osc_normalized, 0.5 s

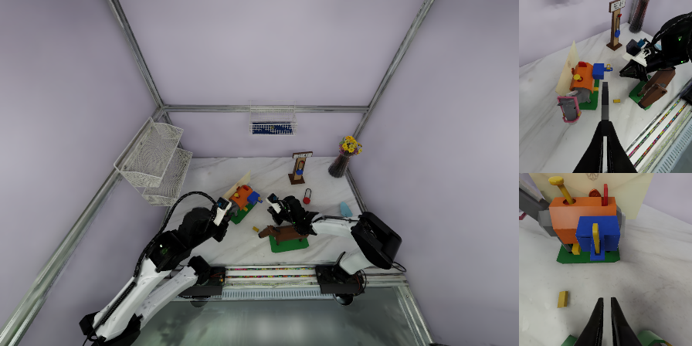R 283 -7 97, 53 62 -58, 76 -65 1, 8. L 164 179 257, 64 -48 -60, -60 -80 0, 6. Camera -125 63 892, 63 -2 -77, -1 -100 1

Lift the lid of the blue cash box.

[0.055, 0.066, -0.013, 0.065, -0.055, 0.019, 0.84, 0.003, 0.001, -0.004, 0.012, -0.011, 0.008, 1.00]
